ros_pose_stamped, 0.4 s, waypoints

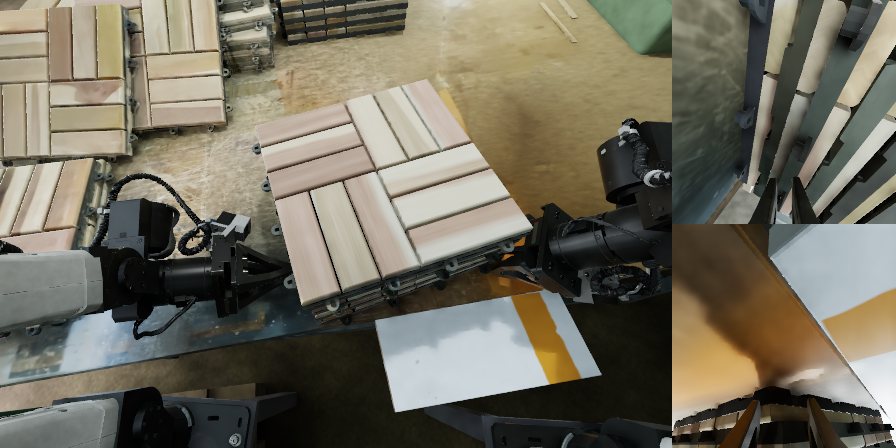R 239 -196 25, 14 44 -89, -93 37 4, 34. L 201 120 54, 22 -93 -31, 33 -22 92, 11. Camera 72 15 453, 46 8 -89, 5 -100 -6
right_pose: {position: {x: 0.2388, y: -0.1956, z: 0.0246}, orientation: {x: -0.541, y: 0.807, z: 0.149, w: 0.184}}
right_gripper: {position: 0.0339}
left_pose: {position: {x: 0.2011, y: 0.1202, z: 0.0544}, orientation: {x: 0.782, y: 0.204, z: -0.013, w: 0.589}}
left_gripper: {position: 0.0108}

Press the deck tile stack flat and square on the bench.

right_pose: {position: {x: 0.2560, y: -0.1787, z: 0.0366}, orientation: {x: -0.556, y: 0.782, z: 0.157, w: 0.234}}
right_gripper: {position: 0.0344}
left_pose: {position: {x: 0.2012, y: 0.1182, z: 0.0504}, orientation: {x: 0.788, y: 0.206, z: -0.018, w: 0.580}}
left_gripper: {position: 0.0113}
